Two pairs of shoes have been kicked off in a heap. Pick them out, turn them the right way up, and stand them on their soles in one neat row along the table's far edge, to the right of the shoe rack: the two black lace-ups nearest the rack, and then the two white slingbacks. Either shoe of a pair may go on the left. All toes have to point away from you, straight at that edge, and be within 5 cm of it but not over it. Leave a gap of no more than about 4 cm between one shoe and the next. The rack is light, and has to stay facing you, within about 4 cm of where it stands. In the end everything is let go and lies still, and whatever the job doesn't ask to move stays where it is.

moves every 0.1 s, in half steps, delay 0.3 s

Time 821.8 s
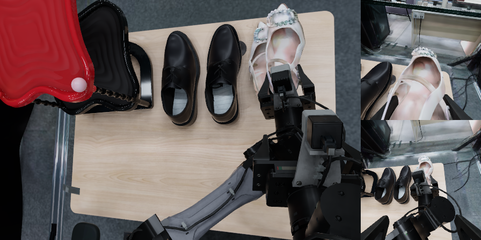C569 R504621254491565575598517496091 L499674295493531595599494509060

R571566433474532498500 L551552494505500514490
R567566431474532498500 L545558493505500510490
R557562436476528500500 L534552499506500504490
R546558441476524502500 L510542507506496502490
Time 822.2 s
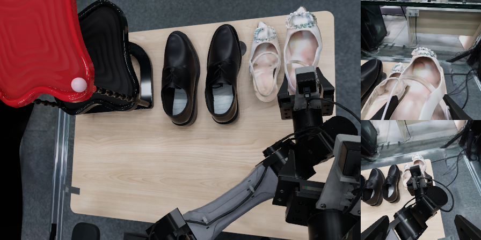C569 R513624247503567574598514483091 L508681294495531595600500505060

R538556449478520502500 L491532509506494500490
R531554454478518504500 L483526511506492500490
R525552460478516504500 L479532508504492502490
R520544467480512505500 L475540508502492506490
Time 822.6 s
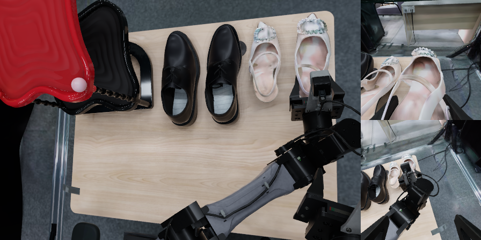C569 R521629238515569571594512469091 L512689294496532595600505502060

R520540473482512505500 L475544506499492508490
R522536476482512505500 L480542503500492506490
R522534478484512505500 L484540499500492506490
R524534478484512505500 L486538497500494506490
